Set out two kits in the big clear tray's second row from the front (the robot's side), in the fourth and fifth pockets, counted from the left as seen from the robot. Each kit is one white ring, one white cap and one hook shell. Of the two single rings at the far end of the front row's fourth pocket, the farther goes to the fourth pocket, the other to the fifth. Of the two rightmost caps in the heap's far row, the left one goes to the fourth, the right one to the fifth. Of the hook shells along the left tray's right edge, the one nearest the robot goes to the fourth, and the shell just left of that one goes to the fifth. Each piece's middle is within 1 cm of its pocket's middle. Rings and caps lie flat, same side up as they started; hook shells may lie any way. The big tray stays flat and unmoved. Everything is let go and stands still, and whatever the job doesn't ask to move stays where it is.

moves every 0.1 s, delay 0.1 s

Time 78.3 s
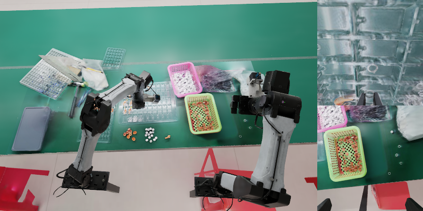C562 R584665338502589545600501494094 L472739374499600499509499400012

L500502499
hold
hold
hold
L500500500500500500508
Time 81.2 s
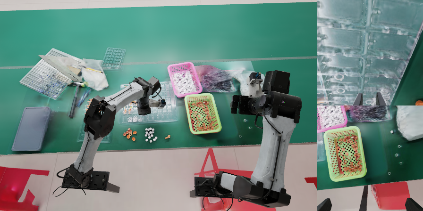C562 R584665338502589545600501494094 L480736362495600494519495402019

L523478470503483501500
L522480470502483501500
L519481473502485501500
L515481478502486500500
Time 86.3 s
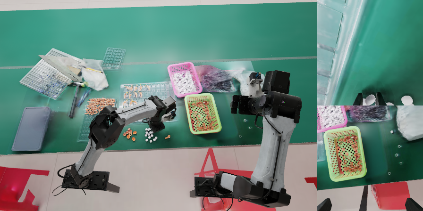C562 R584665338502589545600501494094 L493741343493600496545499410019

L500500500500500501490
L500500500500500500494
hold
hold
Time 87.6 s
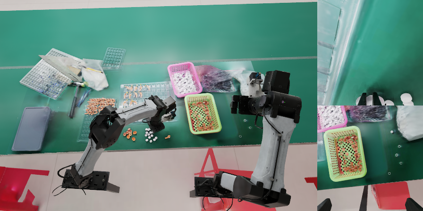C562 R584665338502589545600501494094 L493741342492600495545499411010

L501477501
L500475501
L500478501
L501481501
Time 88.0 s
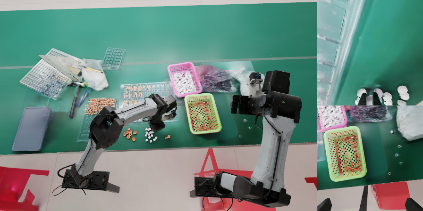C562 R584665338502589545600501494094 L493738342492599494545499410010

L501484501
L502484502
L502484503502500498500
L503485503503500498500
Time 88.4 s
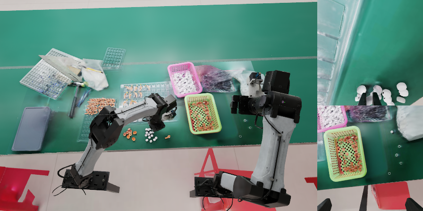C562 R584665338502589545600501494094 L493737342491599493545498410010

L503486503503500498500
L502489502502500498500
L501491502
L500495502
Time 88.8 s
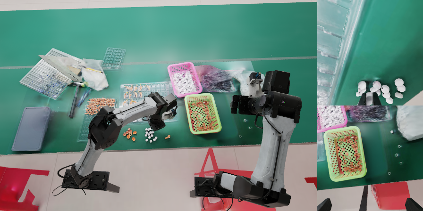C562 R584665338502589545600501494094 L493734342492600495544499410010

hold
hold
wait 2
L494500513500505500500
L488498525500510500500
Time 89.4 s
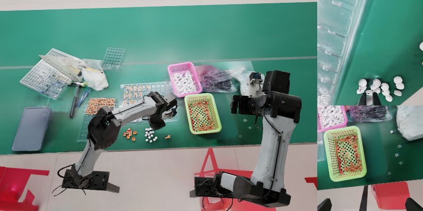C562 R584665338502589545600501494094 L494733343493600495544499410010

L483497537500515500500
L477501543499517501500
L475508540498519504500
L476516532496520506500
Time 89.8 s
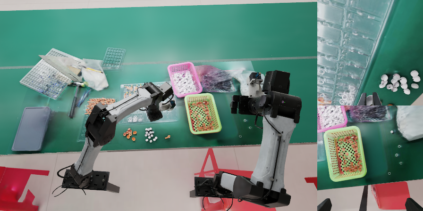C562 R584665338502589545600501494094 L491727355498600500535501406010

L479519524495520506500
L482519519495518505500
L484517516496516505500
L487517512496512504500
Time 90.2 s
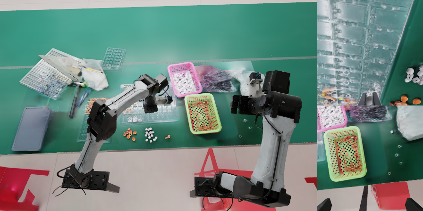C562 R584665338502589545600501494094 L487726364496600500519501402010

L488520509496509504500
L488523506496506504500
L489525506496504504500
L489525506496502504500
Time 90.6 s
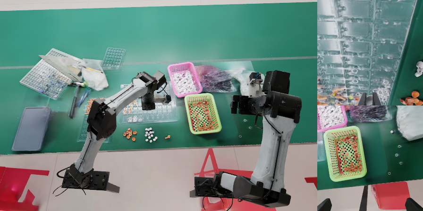C562 R584665338502589545600501494094 L485726367495600501511501401010

L489526507496502503500
L490526508497502503500
L492524507497501503500
L494523505497501503500
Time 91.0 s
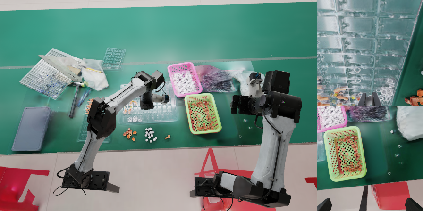C562 R584665338502589545600501494094 L483728368494600500510501400010

L495522503497501503500
L496521503497501502500
L496519503497501502500
L496519503497500502500
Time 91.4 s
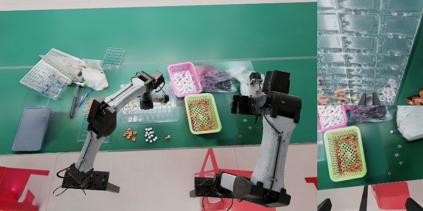C562 R584665338502589545600501494094 L482729369494600500509500400010

L497517502
L498511502
L500503501
hold
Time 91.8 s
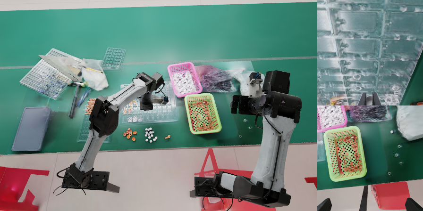C562 R584665338502589545600501494094 L481734369491600497509498400010

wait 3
L499504502
L498509504
L497511505
L496514503
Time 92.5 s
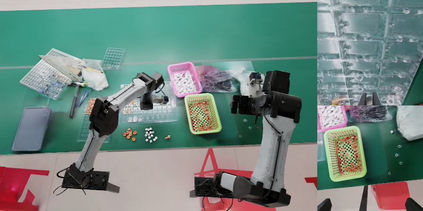C562 R584665338502589545600501494094 L482734370492600498509499400010

L497517501
L497516498
L498517497
L497517496
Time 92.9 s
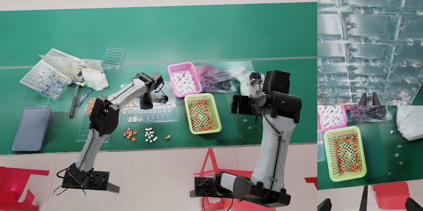C562 R584665338502589545600501494094 L482736372493600499510500400010

L497516497
L497516497
L497513497
L497511496
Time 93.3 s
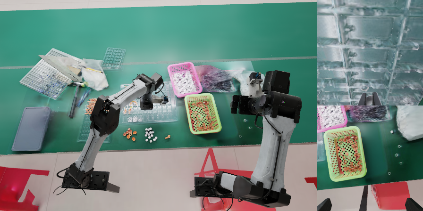C562 R584665338502589545600501494094 L482738372493600499509500400010

L496509496
L496509495
L496509495
L496508495
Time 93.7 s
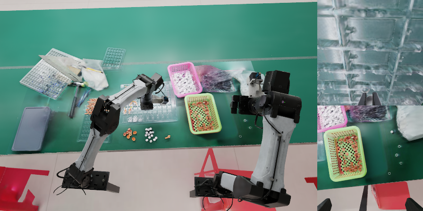C562 R584665338502589545600501494094 L482739372493600499509500400010

L496507496
L497505497
L497505497
L497505497
L497505497
L497505497
L497505497
L497505497
L498505497
L497505497
L497505497
L498504497
L498503497
L498501498
L498499498
L498497498
L498494498
L498491498
L498487498
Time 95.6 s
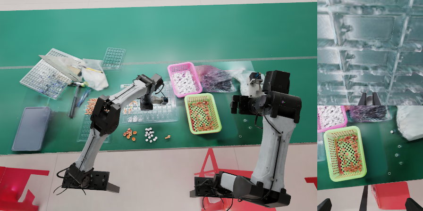C562 R584665338502589545600501494094 L481739372493600498509499400010

L499483499
L501479501
L503480502
L503483502
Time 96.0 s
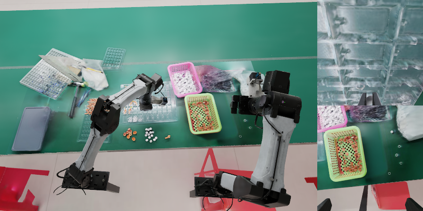C562 R584665338502589545600501494094 L480738371491599496510497401010

L503485503
L503486503503501498500
L504486504503501498500
L503488503503500498500
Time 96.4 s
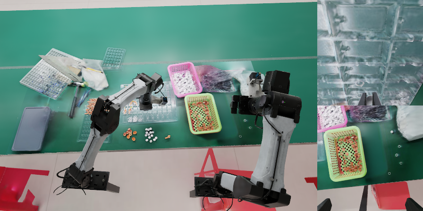C562 R584665338502589545600501494094 L480738370490599495509496401010

L503488503503500498500
L503489502
L503490502
L502490502
L502491502
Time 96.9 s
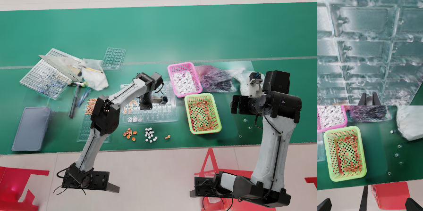C562 R584665338502589545600501494094 L480737371491600496509497400010

L502493501
L501497500
hold
L500502500
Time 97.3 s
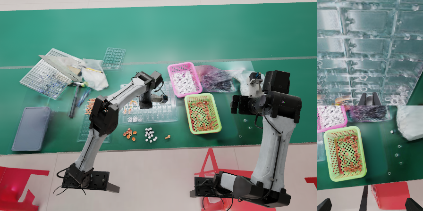C562 R584665338502589545600501494094 L481734371492600498509499400010

L500502500
L500502499
L500502499
hold
L500502500
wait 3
L506495495
L512488490
L511489491
L509492492
L502499495
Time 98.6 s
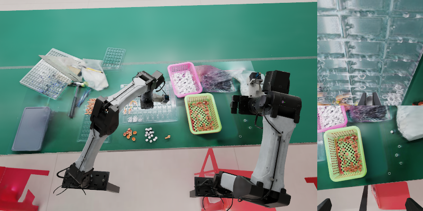C562 R584665338502589545600501494094 L483732370492600499509499400010

L496502498
L494504500
L493506501
L495503502
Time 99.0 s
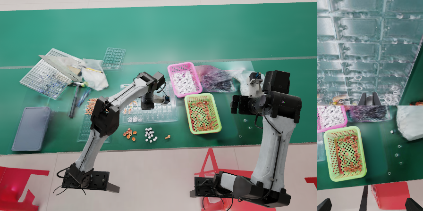C562 R584665338502589545600501494094 L483733369491600497509498400010

L497500503
L497499503
L498499502
L498498502
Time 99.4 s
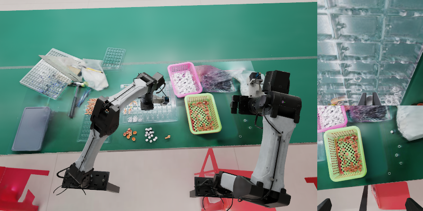C562 R584665338502589545600501494094 L482734369491600497509498400010

L498497502
L498498501
L499498501
hold
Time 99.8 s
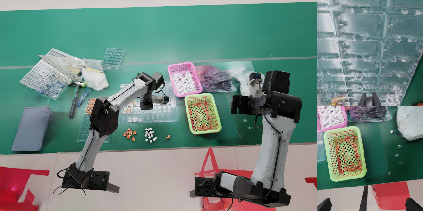C562 R584665338502589545600501494094 L482733370492600498510499400010

hold
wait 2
L498506501
L496511502
L496512502
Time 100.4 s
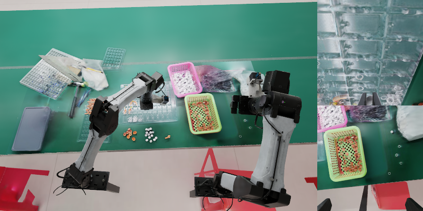C562 R584665338502589545600501494094 L482734370492600498509499400010

L497512503
L500510503
L501510502
L501511501
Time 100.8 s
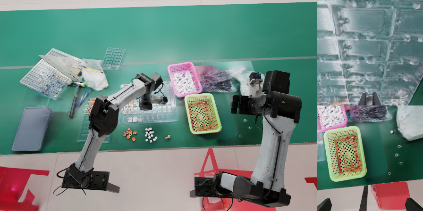C562 R584665338502589545600501494094 L481736370492600498509499400009

L500513500
L500512499
L499513499
L500512500
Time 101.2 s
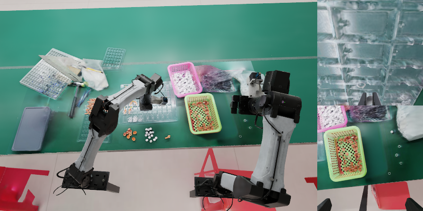C562 R584665338502589545600501494094 L481738371493600499509500400009

L499512500
L499511499
L498511498
L498511498497500502500
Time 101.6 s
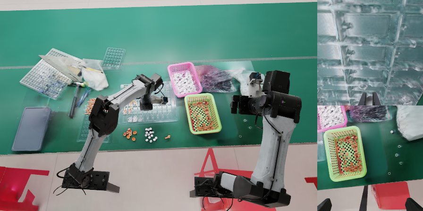C562 R584665338502589545600501494094 L481738371494600500509501400009

L498511498497500502500
L498511498498500502500
L498511498
L499509498
L499507499
L500503499
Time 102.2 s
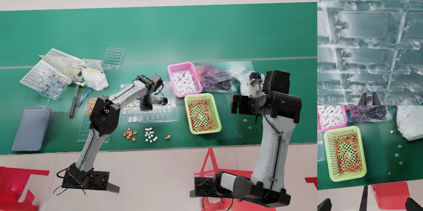C562 R584665338502589545600501494094 L481740371492600499509499400010

L501502500
hold
hold
hold
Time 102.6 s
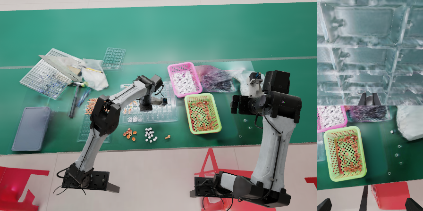C562 R584665338502589545600501494094 L480741371491600498509499400009

hold
hold
L502499500
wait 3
L501499500500500499510
L501499501500500499510
L501499500500500499507
hold
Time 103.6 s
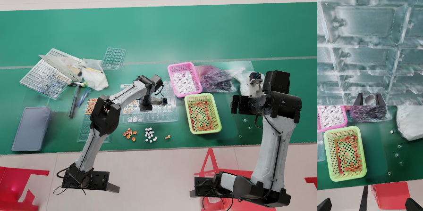C562 R584665338502589545600501494094 L480741371491600498509499400018

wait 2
L502498500
L502497500
L502495500
L502494501
L501491501
L500490500
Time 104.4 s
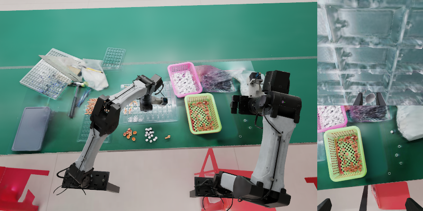C562 R584665338502589545600501494094 L481740371493600499509499400019

L497488498
L495487496498500503500
L494485495498500503500
L494484495498500503500
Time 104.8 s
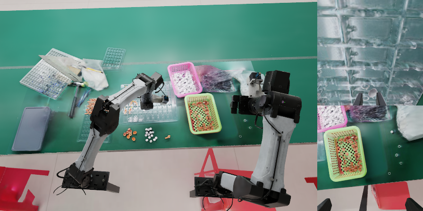C562 R584665338502589545600501494094 L483736372495600499509500400019

L492488494498500503500
L493489494498500503500
L497490486499494503500
L502489478499487503500
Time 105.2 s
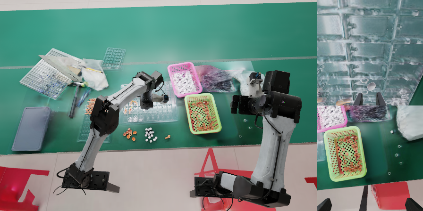C562 R584665338502589545600501494094 L482735372494600498510499400019

L505489470500481502500
L510484466501478501500
L514479466503476500500
L515477471504474499500
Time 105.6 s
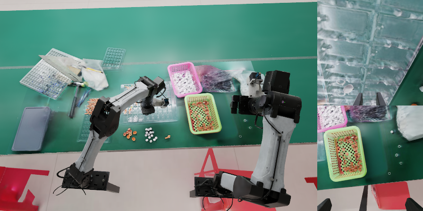C562 R584665338502589545600501494094 L482737364491599493522495403019

L512480472504473500500
L510484474503474500500
L505486482503480500500
L504487485503482500500
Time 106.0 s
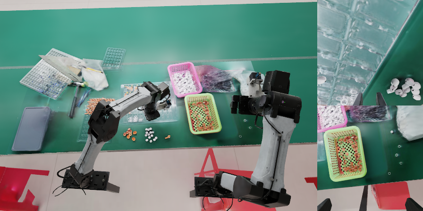C562 R584665338502589545600501494094 L488734354493599492546497411019

L503487487504483500500
L503487487504485501500
L503488488503490500500
L502490491503494500500
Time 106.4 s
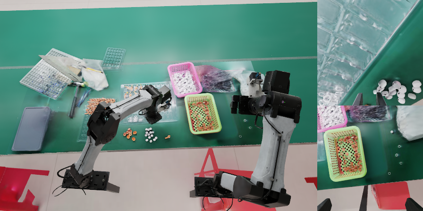C562 R584665338502589545600501494094 L489734350493599492558497418019

L500492492503496500500
L499492492503498501500
L500492492504499500500
L500490494504499500500
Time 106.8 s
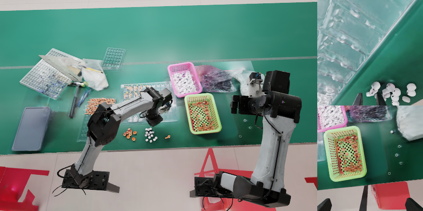C562 R584665338502589545600501494094 L490735347494599491561497421019

L499488496504499500500
L499487499504499500500
L498487499503499500500
L497487498503500500500
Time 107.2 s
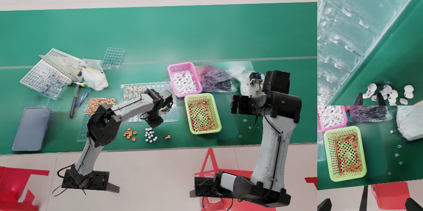C562 R584665338502589545600501494094 L490736346494599492562497422019

L497487498503500501500
L498488499
L498493500
L496498500
